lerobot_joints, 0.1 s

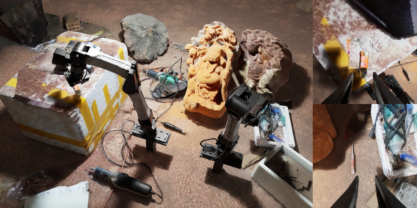R joints -25 85 30 -10 -10 -22, 272 -291 139, 44 -2 -90, -2 -100 1, 36. L joints 104 103 126 -93 14 47, -48 557 444, 15 37 -92, 82 -57 -9, 45. Camera -767 -130 1309, 63 24 -74, 35 -94 0
{"right_j1.pos": -25.2, "right_j2.pos": 85.1, "right_j3.pos": 29.8, "right_j4.pos": -10.3, "right_j5.pos": -9.6, "right_j6.pos": -22.1, "right_grip.pos": 38, "left_j1.pos": 104.2, "left_j2.pos": 103.4, "left_j3.pos": 126.0, "left_j4.pos": -93.5, "left_j5.pos": 14.1, "left_j6.pos": 47.3, "left_grip.pos": 48}

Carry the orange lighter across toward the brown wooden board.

{"right_j1.pos": -25.2, "right_j2.pos": 85.1, "right_j3.pos": 29.8, "right_j4.pos": -10.3, "right_j5.pos": -9.6, "right_j6.pos": -22.1, "right_grip.pos": 39, "left_j1.pos": 104.8, "left_j2.pos": 104.1, "left_j3.pos": 123.9, "left_j4.pos": -91.8, "left_j5.pos": 17.2, "left_j6.pos": 50.1, "left_grip.pos": 48}
